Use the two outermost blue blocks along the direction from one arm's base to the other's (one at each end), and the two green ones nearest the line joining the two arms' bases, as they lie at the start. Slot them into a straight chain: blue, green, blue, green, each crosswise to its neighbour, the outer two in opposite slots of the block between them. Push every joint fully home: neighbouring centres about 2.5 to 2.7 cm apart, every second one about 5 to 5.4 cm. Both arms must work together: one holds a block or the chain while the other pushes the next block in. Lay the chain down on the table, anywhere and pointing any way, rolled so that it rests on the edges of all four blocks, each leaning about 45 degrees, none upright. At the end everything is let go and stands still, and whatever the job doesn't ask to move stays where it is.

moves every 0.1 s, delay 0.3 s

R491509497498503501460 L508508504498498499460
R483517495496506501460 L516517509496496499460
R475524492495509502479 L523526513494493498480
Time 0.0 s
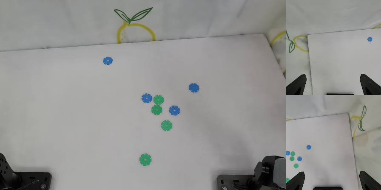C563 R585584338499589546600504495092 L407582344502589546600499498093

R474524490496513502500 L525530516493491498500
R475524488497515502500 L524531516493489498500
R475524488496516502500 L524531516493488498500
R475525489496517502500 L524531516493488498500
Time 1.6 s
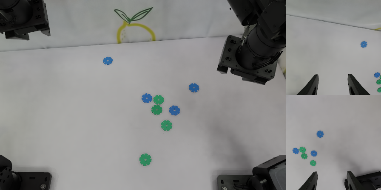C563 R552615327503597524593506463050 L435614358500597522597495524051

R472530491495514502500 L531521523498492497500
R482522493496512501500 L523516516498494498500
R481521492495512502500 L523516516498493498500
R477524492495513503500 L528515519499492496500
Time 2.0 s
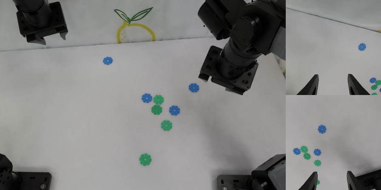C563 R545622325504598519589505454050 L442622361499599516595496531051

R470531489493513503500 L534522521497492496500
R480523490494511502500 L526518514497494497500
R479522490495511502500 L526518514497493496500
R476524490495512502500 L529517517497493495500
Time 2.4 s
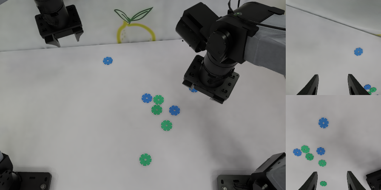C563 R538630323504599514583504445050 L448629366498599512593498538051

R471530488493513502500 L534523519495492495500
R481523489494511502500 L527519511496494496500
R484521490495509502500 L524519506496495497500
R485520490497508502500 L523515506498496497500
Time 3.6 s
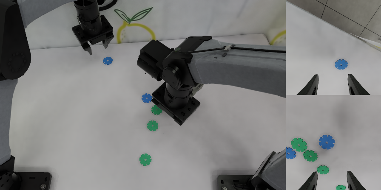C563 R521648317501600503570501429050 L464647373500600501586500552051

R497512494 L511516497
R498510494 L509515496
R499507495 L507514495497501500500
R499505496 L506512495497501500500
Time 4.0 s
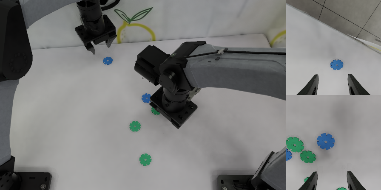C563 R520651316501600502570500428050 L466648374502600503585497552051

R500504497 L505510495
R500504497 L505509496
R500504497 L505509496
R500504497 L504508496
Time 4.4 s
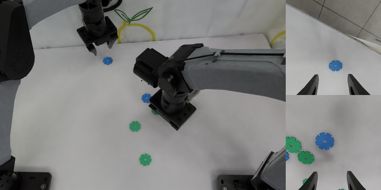C563 R520653315502600502570500428050 L467650374502600503585497552051

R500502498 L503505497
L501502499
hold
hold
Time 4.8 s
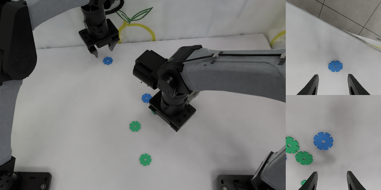C563 R520653314502600501570500428050 L468651374501600501585498552051

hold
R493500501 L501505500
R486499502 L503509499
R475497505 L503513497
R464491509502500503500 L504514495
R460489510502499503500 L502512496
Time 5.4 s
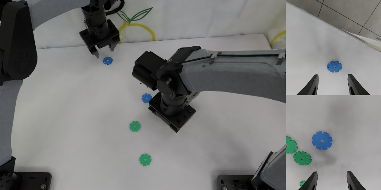C563 R519654314503600500570498428050 L469652374502600502586497552051

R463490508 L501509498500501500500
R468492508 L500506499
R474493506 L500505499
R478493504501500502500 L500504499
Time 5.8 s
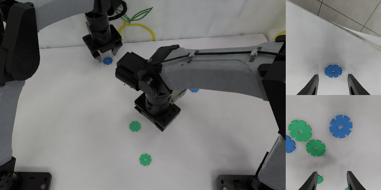C563 R511654315502600501571499429050 L470656373502600501586498552051

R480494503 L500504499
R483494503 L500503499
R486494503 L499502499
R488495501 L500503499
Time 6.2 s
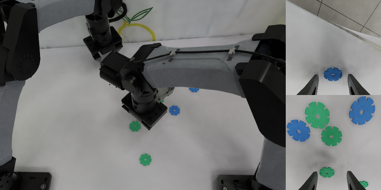C563 R502654316502600501572499430050 L470658373502600502586497552051

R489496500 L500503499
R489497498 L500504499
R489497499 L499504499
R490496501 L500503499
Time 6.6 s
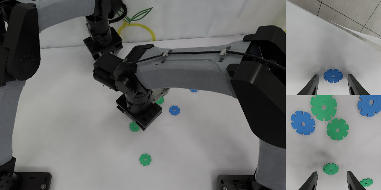C563 R499654315502600501572499430050 L470659373502600502586497552051

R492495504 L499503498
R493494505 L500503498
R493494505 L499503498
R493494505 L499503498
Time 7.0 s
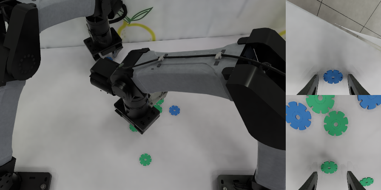C563 R498655313503600500572498430050 L470659373502600502586497552051

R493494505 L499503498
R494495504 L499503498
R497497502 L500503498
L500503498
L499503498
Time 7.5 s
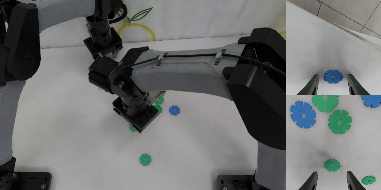C563 R497654314501600501571500430050 L470659373502600502586497552051

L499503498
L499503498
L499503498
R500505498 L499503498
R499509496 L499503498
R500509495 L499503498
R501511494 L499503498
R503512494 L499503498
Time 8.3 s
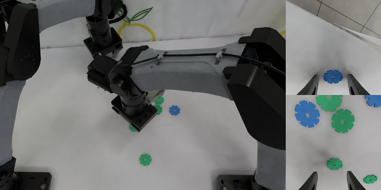C563 R496654315501600502571501430050 L470659373502600502586497552051

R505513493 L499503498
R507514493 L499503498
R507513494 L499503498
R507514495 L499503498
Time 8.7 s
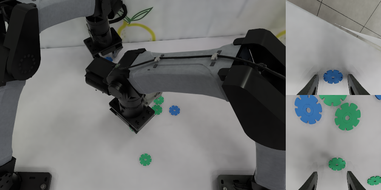C563 R494655314499600502571502430050 L470659373502600502586497552051

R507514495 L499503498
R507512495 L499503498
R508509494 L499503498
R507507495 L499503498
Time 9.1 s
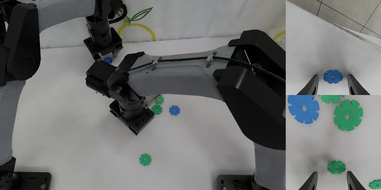C563 R494657314499600502571502430050 L470659373502600502586497552051

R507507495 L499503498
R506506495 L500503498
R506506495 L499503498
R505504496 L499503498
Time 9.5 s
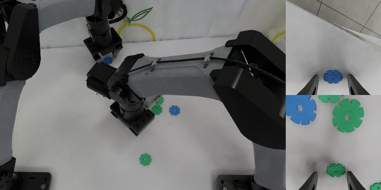C563 R494659314500600502571501430050 L470659373502600502586497552051

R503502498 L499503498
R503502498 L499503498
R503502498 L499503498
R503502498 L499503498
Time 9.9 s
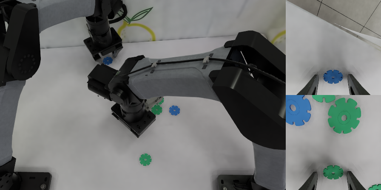C563 R495659313501600502571500430050 L470659373502600502586497552051

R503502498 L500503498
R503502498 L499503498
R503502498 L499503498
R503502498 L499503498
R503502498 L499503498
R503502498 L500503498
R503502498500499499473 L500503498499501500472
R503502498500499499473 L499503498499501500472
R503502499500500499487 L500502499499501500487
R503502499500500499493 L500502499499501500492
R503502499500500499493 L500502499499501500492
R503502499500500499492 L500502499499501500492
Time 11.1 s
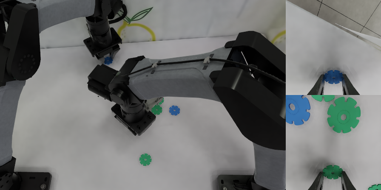C563 R495659313501600502571501430031 L470659373502600502586497551031

R503491499 L498492495
R503479499 L496482491
R499468503500500506490 L498470484499500496490
R491457510502500515490 L501458480499498491490
R484457515502500524490 L510456482500497484490
R488465517502500526490 L517459487501495478490
R493477514500499525490 L519467488500493476490
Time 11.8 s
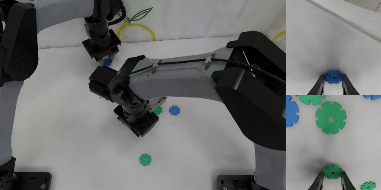C563 R497657311503600499571498430031 L469659369503600499586498552031

R494481510498498524490 L520472487499493475490
R493479510499498525490 L520472486498492475490
R492477511499497526490 L519469488498492474490
R492476510499497526490 L518467489498492474490
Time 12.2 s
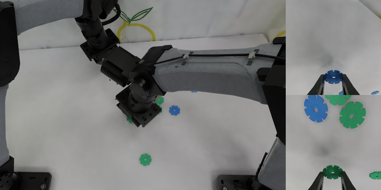C563 R494651316477597502567517428031 L474653363521598497583484554031

R492476509499497526490 L518467489498492474490
R492476509500497526490 L518468488498492474490
R492475510500497526490 L518468487497492474490
R494478514500497520490 L515470486496493478490
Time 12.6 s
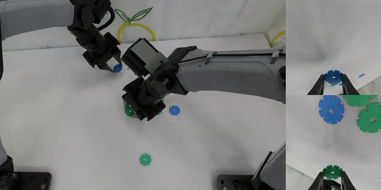C563 R492649320454589503559534427031 L480651358544590497573467560031

R496480516500496514490 L511471487497494482490
R496482517501496510490 L508473490498495486490
R495485518502497508490 L506474492499496488490
R493485519503497507490 L504476493500497491490
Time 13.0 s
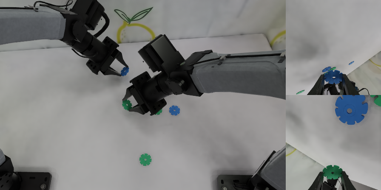C563 R490646324436576503550545426031 L486648353563578498560454565031

R492483520504497506490 L502478493501498494490
R493483521505497506490 L501479495502499496490
R494484520504498505490 L501479496503499496490
R495486519504498504490 L502480495503500496490
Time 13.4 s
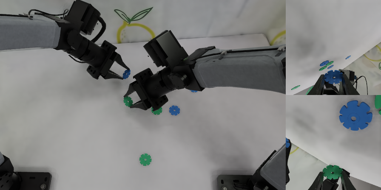C563 R491646326433574500549545425031 L487647349569573498554451569031

R495485518504498504490 L503481495503500496490
R495485515504498504490 L504481498503500496490
R495486512504498503490 L503481500503500496490
R495486511503498503490 L503480501503500497490
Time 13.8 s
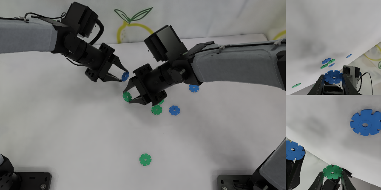C563 R490646330431573501548546425031 L486647347569572498552451570031

R495486511504498503490 L503480502504500497490
R495486511504498504490 L503480502504500497490
R497489509503499503490 L503481502504500497490
R498493505 L502485502503500497490
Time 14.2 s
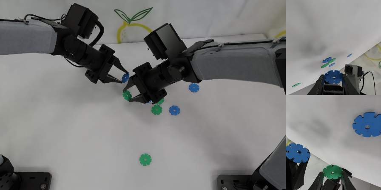C563 R490645331431573500549546426031 L486647346570572498552452570031

R499496502 L502491501
L501496500
L501498501
L500498501
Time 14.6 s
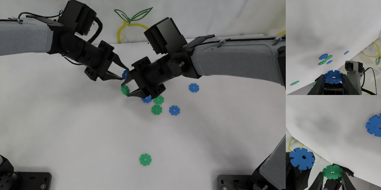C563 R489642333429571502548550428031 L487643346571570500551448569031

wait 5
R500496503
R500493505
R499493509
R499496509
R499500508
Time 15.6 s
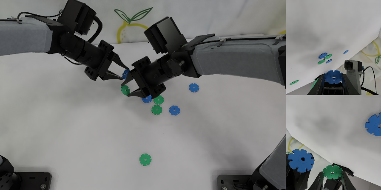C563 R489642333430571501548549427031 L487642346572570500550448569031

R500503504
R499504502
R499503500
R499503500
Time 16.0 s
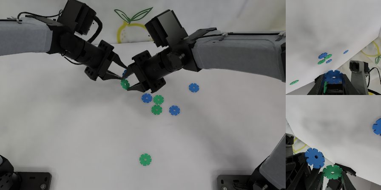C563 R489640337429571502547550427031 L487642346572570500550448569031

R499503500
R499503500
R500502500
hold
hold
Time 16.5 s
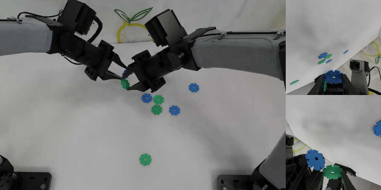C563 R489640337429571502548550427031 L487642346572570500550448569031

hold
R500500501
R500501502
R500501503
R500501503
R500500503
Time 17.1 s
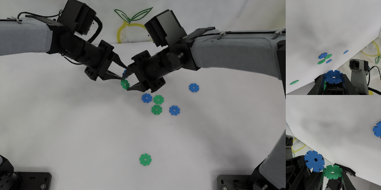C563 R489640337429571502548550428031 L487642346572570500550448569031

R500500503
R500500503
R500500502
R500500502
